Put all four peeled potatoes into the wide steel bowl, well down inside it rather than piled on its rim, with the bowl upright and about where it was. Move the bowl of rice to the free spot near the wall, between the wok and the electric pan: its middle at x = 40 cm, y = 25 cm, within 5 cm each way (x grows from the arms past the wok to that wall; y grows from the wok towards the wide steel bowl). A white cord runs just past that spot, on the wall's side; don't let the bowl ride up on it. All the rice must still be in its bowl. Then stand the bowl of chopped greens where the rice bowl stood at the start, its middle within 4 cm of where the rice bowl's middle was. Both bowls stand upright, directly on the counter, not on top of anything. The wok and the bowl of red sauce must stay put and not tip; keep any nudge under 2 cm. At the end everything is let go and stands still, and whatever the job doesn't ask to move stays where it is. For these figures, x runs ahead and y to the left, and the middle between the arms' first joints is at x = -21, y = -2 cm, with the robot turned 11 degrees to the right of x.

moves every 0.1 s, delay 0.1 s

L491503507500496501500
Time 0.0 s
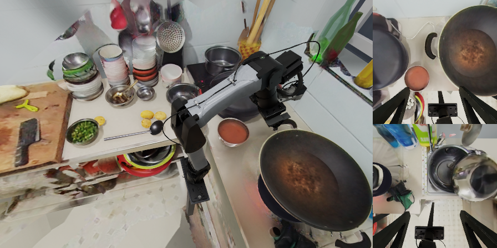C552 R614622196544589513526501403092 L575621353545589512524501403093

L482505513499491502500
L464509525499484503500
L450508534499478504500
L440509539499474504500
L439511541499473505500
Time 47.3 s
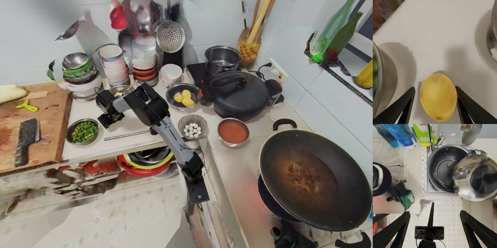C552 R614622196543589513526501403092 L394693403449581527560512579074

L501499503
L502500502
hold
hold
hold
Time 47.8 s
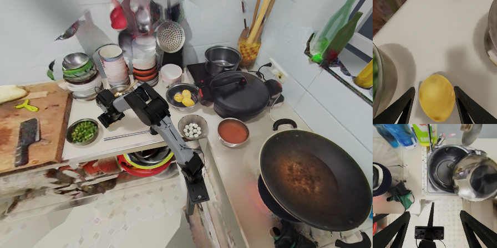C552 R614622196543589513526501403092 L394693404448581527560512579074

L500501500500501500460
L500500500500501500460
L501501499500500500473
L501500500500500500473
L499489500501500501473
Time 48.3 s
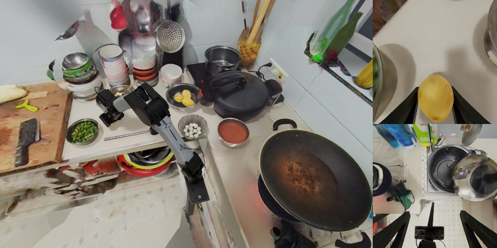C552 R614622196543589513526501403092 L394693404448581527560512579056

L498477501503500503490
L501457503503505504490
L503437503503509503490
L509423506501515502490
L509413511503520504490
L524422516502524503490
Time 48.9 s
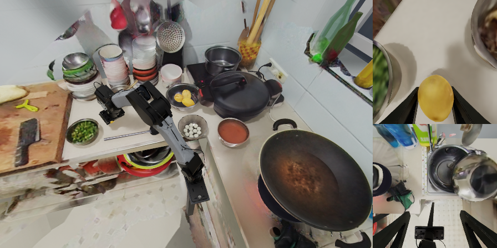C552 R614622196543589513526501403092 L398685404455585527566511574056

L540437518499527501490
L558456521496530499490
L570467527496533499490
L577472528495534499490
L582479522493534498490
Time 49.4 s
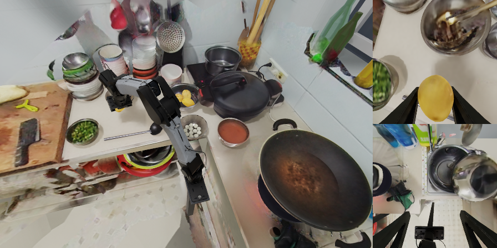C552 R614622196543589513526501403092 L416670410469589533587512548056

L582486518491533498490
L582489516490533498490
L581490515490532499490
L579488514490531501490
L577486514490531503490
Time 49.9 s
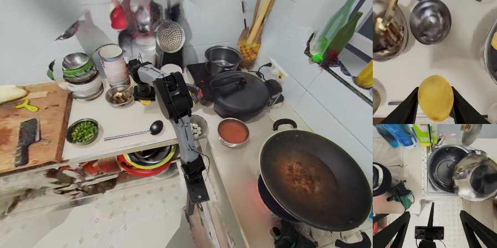C552 R614622196543589513526501403092 L450670420489596527599510505056

L574484514491530505490
L565481517493528506490
L559482517494526507490
L543488513495520506490
L530497508495515505490
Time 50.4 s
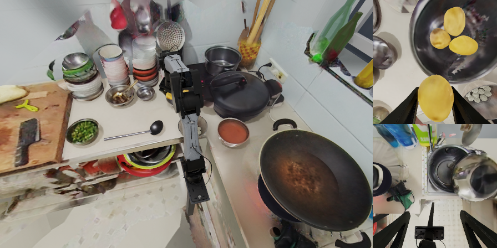C552 R614622196543589513526501403092 L482666427495598517593511465056

L513499502496508503490
L502498500498504503490
L497495499499502502490
L498495499
L499496499
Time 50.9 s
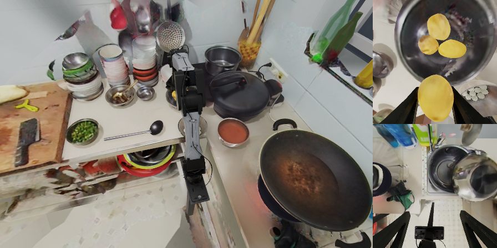C552 R614622196543589513526501403092 L488666428493599513589512456056

L499497498
L499497499
L499498499
hold
hold
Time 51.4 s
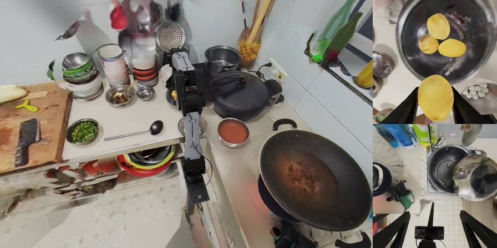C552 R614622196543589513526501403092 L487666428493599513588512455056

hold
L503510502499500497490
L507520505497500493490
L510535508495500490490
L513545510495500487490
L511541510498500489490
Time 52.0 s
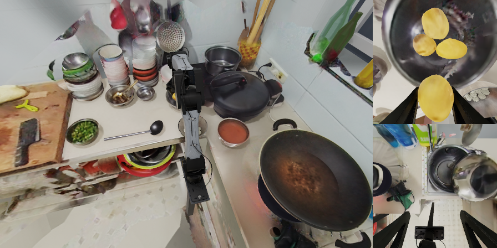C552 R614622196543589513526501403092 L488673429497600508589507454056

L509535506499499492490
L506530501499499494490
L505531496498499495490
L505525494497499495490
L505518492497499496490
